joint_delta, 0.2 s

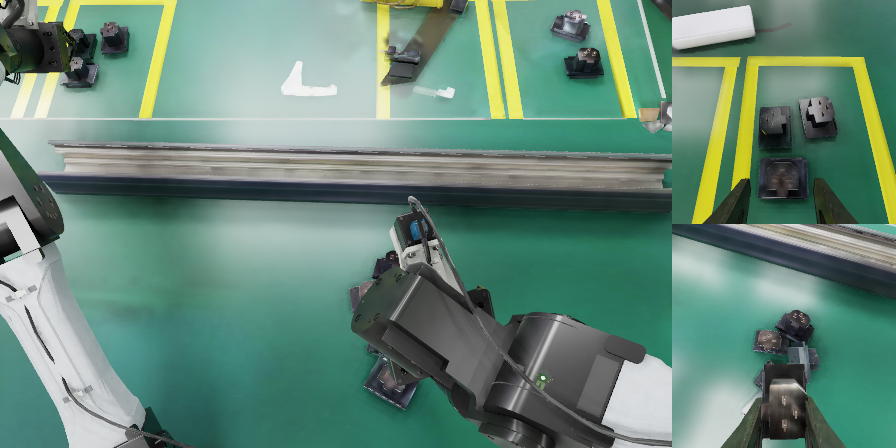R joints 62 60 45 -46 23 38, 176 -39 134, 55 21 -81, 32 -95 -3, 29. L joints 28 144 126 -28 19 20, 596 488 85, 74 3 -68, 1 -100 -3, 45. Camera -5 1 699, 44 7 -89, 4 -100 -6

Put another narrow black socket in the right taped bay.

R381510533524437383471 L485381347555497509501
